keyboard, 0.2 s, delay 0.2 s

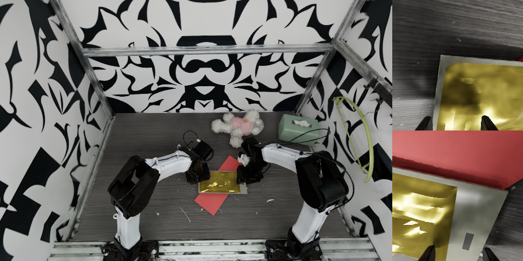R 212 855 392, -24 96 -11, 96 26 14, 42. L 22 842 400, 25 96 10, 95 -26 17, 40. Camera 883, 0 77 63, 100 1 0

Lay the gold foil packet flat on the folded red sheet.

R> d11 r2 w2 x1 L> a11 r1 s2 x1
